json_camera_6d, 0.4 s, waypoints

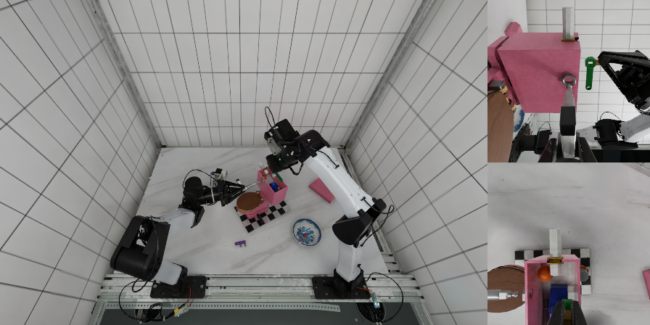R 118 12 767, -20 25 95, 90 -34 28, 8. L -8 104 772, 97 -18 14, -1 -65 -76, 18. Camera 882, 0 -64 -76
{"right": {"position": [0.118, 0.012, 0.767], "rotation": [-0.389, -0.908, 0.158, 0.900, -0.338, 0.275], "gripper": 0.008}, "left": {"position": [-0.008, 0.104, 0.772], "rotation": [-0.230, -0.738, 0.635, -0.007, -0.651, -0.759], "gripper": 0.018}}

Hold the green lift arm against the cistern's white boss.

{"right": {"position": [0.111, 0.010, 0.762], "rotation": [-0.395, -0.912, 0.116, 0.889, -0.347, 0.300], "gripper": 0.000}, "left": {"position": [-0.008, 0.104, 0.772], "rotation": [-0.230, -0.738, 0.635, -0.007, -0.651, -0.759], "gripper": 0.000}}
